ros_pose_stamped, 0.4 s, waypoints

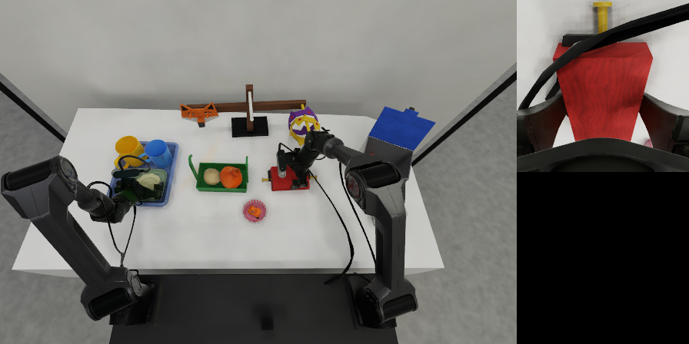R 409 -129 29, -3 21 -98, -100 -8 1, 85. L 365 398 23, 71 -4 -70, 7 100 1, 99. Camera -4 5 859, 46 -1 -89, 2 -100 2
right_pose: {position: {x: 0.4091, y: -0.1287, z: 0.0289}, orientation: {x: -0.730, y: 0.675, z: 0.082, w: 0.066}}
right_gripper: {position: 0.0855}
left_pose: {position: {x: 0.3651, y: 0.3985, z: 0.0230}, orientation: {x: 0.036, y: 0.922, z: -0.008, w: 0.385}}
left_gripper: {position: 0.0987}

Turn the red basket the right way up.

right_pose: {position: {x: 0.4082, y: -0.1249, z: 0.0426}, orientation: {x: -0.734, y: 0.671, z: 0.076, w: 0.071}}
right_gripper: {position: 0.0452}
left_pose: {position: {x: 0.3651, y: 0.3985, z: 0.0230}, orientation: {x: 0.036, y: 0.923, z: -0.008, w: 0.384}}
left_gripper: {position: 0.0994}
